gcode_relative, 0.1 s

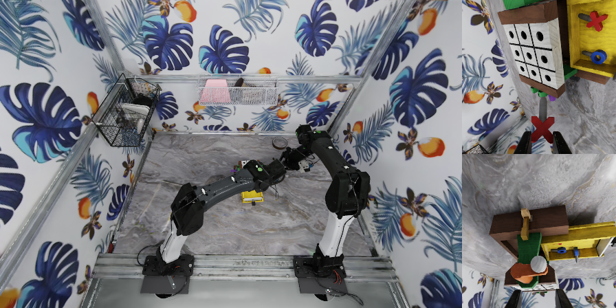R 399 -175 158, 6 53 -84, -99 11 0, 29. L 337 -12 189, 69 21 -69, -72 12 -68, 19. Camera -137 54 907, 63 0 -78, 1 -100 0

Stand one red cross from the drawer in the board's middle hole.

T1 G91 G1 X0.0 Y0.0 Z0.0 A0.0 B0.0 C0.0 S30.9
T2 G91 G1 X2.7 Y-0.1 Z0.8 A2.8 B1.0 C-3.0 S6.8
